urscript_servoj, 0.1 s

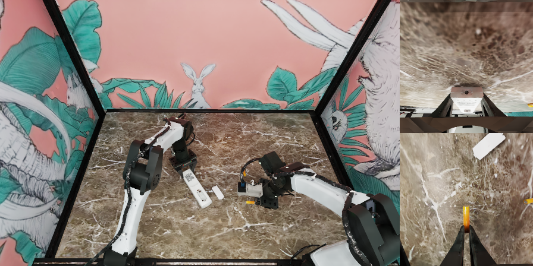R joints 25 85 50 -47 -14 -57, 227 -159 54, 2 27 -96, 99 -13 -2, 9. L joints -24 139 115 -80 17 -50, 366 116 17, -33 -19 -93, 53 -85 -2, 48. Camera -109 61 881, 63 0 -78, 1 -100 0
servoj([0.4334, 1.4895, 0.8756, -0.8171, -0.2371, -1.0036]) # right
rq_move(229) # right
servoj([-0.4232, 2.4293, 1.9991, -1.3926, 0.2895, -0.8810]) # left
rq_move(121) # left

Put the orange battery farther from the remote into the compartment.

servoj([0.6924, 1.5989, 1.0517, -0.8777, -0.0391, -0.5029]) # right
rq_move(246) # right
servoj([-0.4278, 2.4302, 1.9771, -1.3594, 0.2622, -0.8802]) # left
rq_move(171) # left
